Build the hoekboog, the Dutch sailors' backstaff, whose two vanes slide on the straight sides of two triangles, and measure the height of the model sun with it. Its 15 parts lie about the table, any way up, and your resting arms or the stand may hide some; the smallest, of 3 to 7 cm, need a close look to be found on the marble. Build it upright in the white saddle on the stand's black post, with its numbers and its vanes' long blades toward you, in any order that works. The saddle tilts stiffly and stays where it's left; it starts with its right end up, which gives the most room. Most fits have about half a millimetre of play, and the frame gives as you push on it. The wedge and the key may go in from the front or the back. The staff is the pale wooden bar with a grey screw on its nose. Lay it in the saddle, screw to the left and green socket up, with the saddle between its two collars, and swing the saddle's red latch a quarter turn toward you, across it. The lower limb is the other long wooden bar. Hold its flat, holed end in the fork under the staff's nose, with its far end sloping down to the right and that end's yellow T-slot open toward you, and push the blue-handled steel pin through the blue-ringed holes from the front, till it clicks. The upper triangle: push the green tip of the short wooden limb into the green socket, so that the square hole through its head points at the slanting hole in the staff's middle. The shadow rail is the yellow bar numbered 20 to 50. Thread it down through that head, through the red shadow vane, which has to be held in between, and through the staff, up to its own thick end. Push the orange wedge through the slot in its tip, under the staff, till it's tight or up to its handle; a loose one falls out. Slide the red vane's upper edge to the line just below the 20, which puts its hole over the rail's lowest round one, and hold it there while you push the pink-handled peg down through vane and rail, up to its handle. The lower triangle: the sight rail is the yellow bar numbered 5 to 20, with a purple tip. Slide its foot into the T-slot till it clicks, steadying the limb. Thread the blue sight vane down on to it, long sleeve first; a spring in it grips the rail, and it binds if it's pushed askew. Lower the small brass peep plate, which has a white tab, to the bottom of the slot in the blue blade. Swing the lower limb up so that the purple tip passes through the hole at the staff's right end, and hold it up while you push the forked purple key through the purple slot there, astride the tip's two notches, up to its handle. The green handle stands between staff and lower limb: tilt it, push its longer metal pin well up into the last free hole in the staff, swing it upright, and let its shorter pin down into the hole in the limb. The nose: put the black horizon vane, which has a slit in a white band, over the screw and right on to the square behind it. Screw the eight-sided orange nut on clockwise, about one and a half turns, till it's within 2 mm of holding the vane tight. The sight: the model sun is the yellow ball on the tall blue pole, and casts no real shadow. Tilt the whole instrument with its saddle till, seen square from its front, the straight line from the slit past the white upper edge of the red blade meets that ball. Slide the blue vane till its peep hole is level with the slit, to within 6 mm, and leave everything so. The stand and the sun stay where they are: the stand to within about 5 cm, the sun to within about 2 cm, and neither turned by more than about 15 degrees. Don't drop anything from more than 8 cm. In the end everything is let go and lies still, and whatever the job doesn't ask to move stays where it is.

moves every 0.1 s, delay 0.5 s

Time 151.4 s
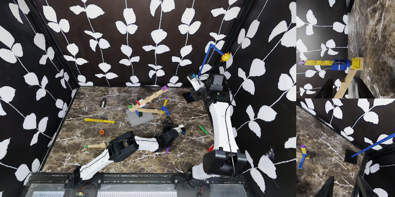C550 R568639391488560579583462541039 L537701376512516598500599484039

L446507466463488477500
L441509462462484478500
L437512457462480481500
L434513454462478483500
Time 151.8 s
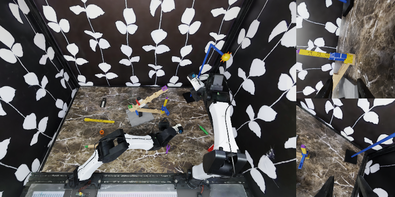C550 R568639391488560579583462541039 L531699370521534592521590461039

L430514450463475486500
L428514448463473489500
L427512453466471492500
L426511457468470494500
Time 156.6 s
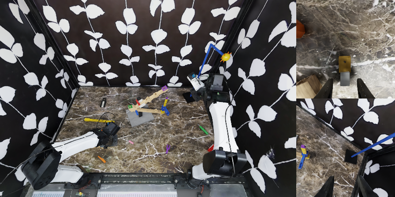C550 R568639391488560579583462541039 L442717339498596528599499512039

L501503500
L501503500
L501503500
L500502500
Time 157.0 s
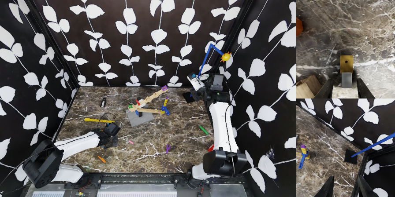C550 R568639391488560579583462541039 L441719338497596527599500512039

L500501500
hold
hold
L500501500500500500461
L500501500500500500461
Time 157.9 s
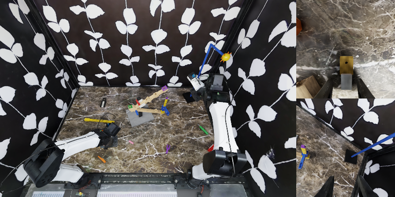C550 R568639391488560579583462541039 L441720338497596527599500513028

L501501498
L501501498
L501500498
hold
R494504493499494496496 L498497496498500501490
R487509486497488493500 L495494493497500502490
R476515472495477488493 L495484490495501502490
R467520460493469484495 L497475489494502501490
R457523448492462482500 L511464489493508497490
R453525441492458482500 L525456492493513491490
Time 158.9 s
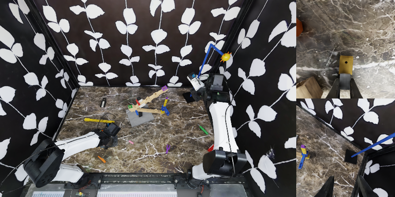C550 R568639391488560579583462541039 L441720338497596528599500513016

R454526437493456483500 L543452489490521485490
R457527434494455484500 L556451482487528481490
R459528432495454486500 L564449476486533478490
R461527430496454487500 L567449472485536477490
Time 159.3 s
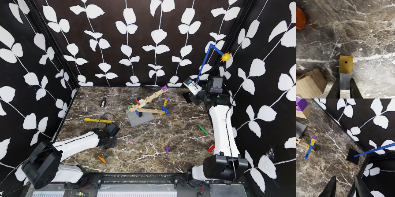C550 R563642383481564574569454557031 L441717335496598522599501512015

R464525430497454489500 L566451473486535475490
R466523431499454491500 L566451476487534474490
R468524437500456494500 L567453485489531472490
R468526442500458495500 L569455491490530470490
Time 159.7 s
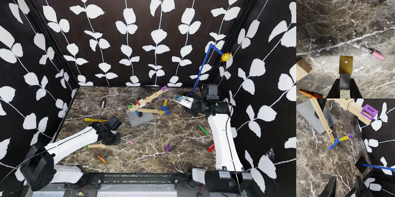C550 R550648365465571561532448579031 L454703334515598513599486495015

R469528451500462497500 L570458497491529467490
R470529459499466498500 L571459499492528465490
R478524469497476499500 L568462496494527463490
R484519476495483500500 L566463493496526462490
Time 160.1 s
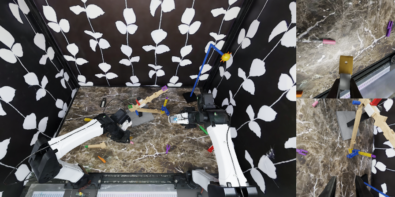C550 R539654346452576544489445583031 L475690329539592492586460469015

R491510485496491501500 L556470488497523465490
R494506490496494501500 L549474487498520468490
R496503492497496501500 L534481489499514477490
R496503493497497501500 L523485493500510484490
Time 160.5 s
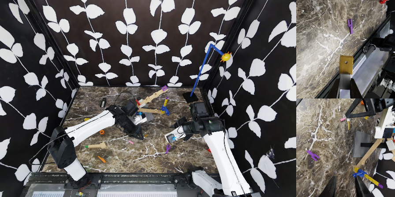C550 R530662332443578526458445572031 L495682330558576470563435457015

R496503493496497501500 L515485497501506488490
R497503493496497501500 L511484499502504490490
R498504493496498501500 L509485500503504491490
R499504494496499500500 L508486499502503493490
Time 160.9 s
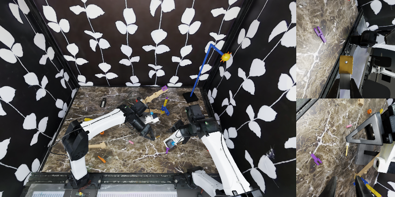C550 R528665329441579520451446568031 L510679327568556453535419453015

R499504496497499500500 L507487499502503493490
R500502497 L507487499502503494490
L506488500502503494490
L505491500502502496490
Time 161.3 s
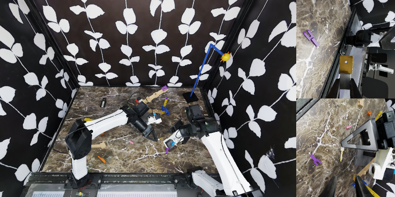C550 R527664329440578520450445567031 L513679326570551450528416453015

L502497500
hold
hold
hold
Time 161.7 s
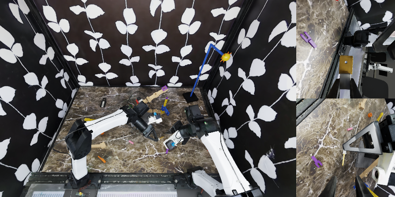C550 R527665327440578517450446568031 L514677326571549449524415452015

hold
hold
hold
R501499501499505500500
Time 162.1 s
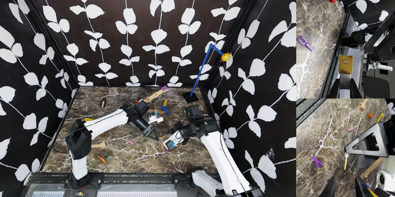C550 R527665327440578516450447568031 L515675326572547449521415451015

R501498501498510501500
R501497502499515502500
R501496503500517502500
R498499506503514501500
R495503510504510500500
R492508513504507500500
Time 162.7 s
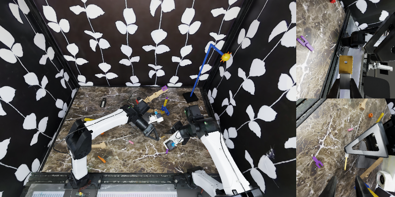C550 R527666327440578516451448569031 L515675326572547449521415451015

R491510516504505500500
R490510516504504500500
R490508516505504500500
R493505515505504500500
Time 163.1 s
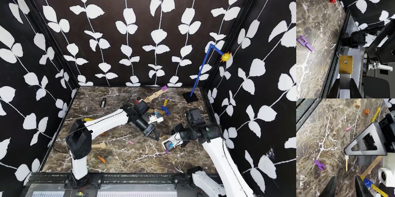C550 R526665325440577521460447575031 L515675326572547449521415451015

R494504514504504499500
R495503513504504499500
R495504511503503499500
R496504510503503499500
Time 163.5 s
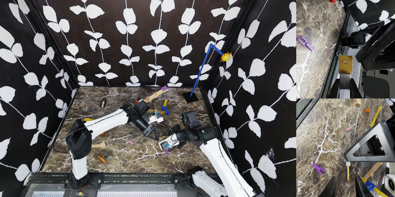C550 R523670326440577522461448576031 L515675326571548449521415451015

R496505508503502499500
R497505506502502499500
R498504506
R499500507503502499500
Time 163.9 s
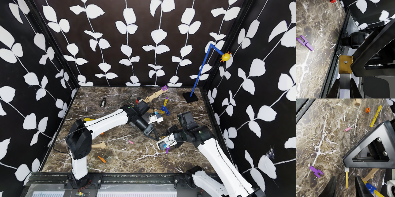C550 R520672327440577522461447576031 L515675326571548449521415451015

R499498508503502499500
R499498508503502499500
R500498508503502499500
R500497508504502499500
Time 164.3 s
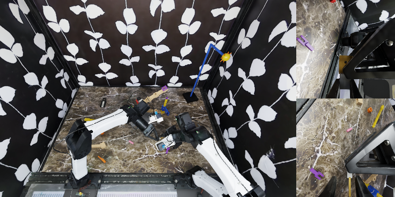C550 R519675327440577521461448576031 L515675326571548449521415451015

R500497507503502500500
R499497505
R500498504
R500498502
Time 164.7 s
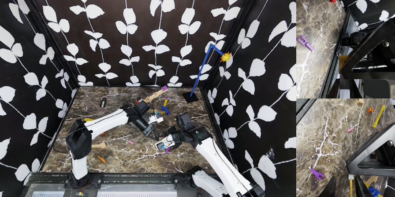C550 R519675327440577521460449576031 L515675326571548449521415451015

hold
hold
hold
R500499500500500500469
